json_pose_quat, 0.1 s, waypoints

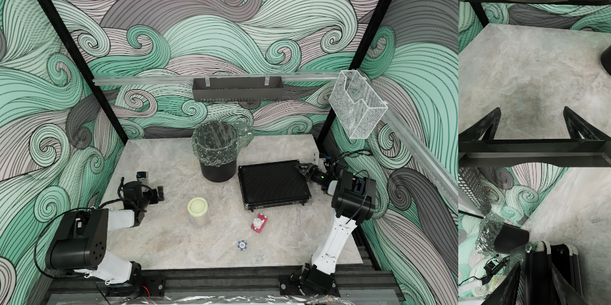R 474 -357 72, 66 73 -17, 19 -38 -90, 43. L 378 330 51, 82 5 -57, 8 -100 4, 96. Camera -114 -41 868, 65 1 -76, -1 -100 -2
{"right": {"position": [0.474, -0.357, 0.072], "rotation": [0.542, -0.753, 0.125, -0.351], "gripper": 0.043}, "left": {"position": [0.378, 0.330, 0.051], "rotation": [0.003, -0.885, -0.045, -0.463], "gripper": 0.096}}

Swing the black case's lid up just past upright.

{"right": {"position": [0.475, -0.373, 0.097], "rotation": [0.517, -0.748, 0.079, -0.408], "gripper": 0.037}}
